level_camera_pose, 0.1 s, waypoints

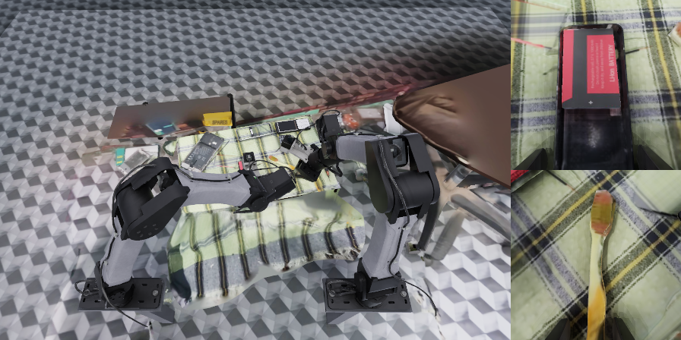R 115 831 524, -47 85 24, 47 1 88, 34. L -31 832 459, -11 78 61, 99 1 17, 69. Camera 846, -2 85 53, 100 2 0
R529708381453585524547501588034 L492708365489578561599501517069

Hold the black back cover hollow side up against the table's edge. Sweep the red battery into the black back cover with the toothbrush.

R529707381453585524547502588035 L492708364490579561599501516070
